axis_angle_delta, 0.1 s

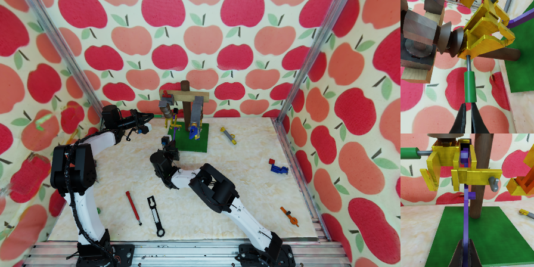R 461 84 113, 98 -16 -6, -16 -99 4, 6. L 559 195 208, 57 -82 -12, -21 1 -98, 8. Camera -59 -56 798, 65 0 -76, 0 -100 0

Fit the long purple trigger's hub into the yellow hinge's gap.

right position: 0.0 -0.1 0.4; rotation: -0.89 0.21 -0.40 0.5; gripper: 0.0
left position: 0.0 0.0 0.0; gripper: 0.8
